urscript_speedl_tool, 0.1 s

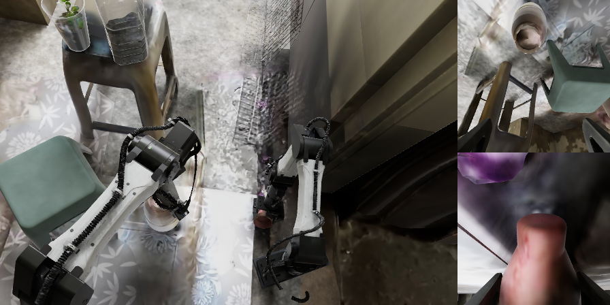R 330 1224 236, -9 88 -46, 98 0 -20, 74. L -73 774 237, -18 97 18, -74 -1 -67, 94. Camera 1244, 14 91 38, 99 -16 0

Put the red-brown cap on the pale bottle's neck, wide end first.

speedl(in_tool([-0.088, -0.018, -0.114, 0.00, -0.05, 0.01]), a=5) # right
rq_move(75) # right
speedl(in_tool([0.000, 0.000, 0.000, 0.00, 0.00, 0.00]), a=5) # left
rq_move(0) # left
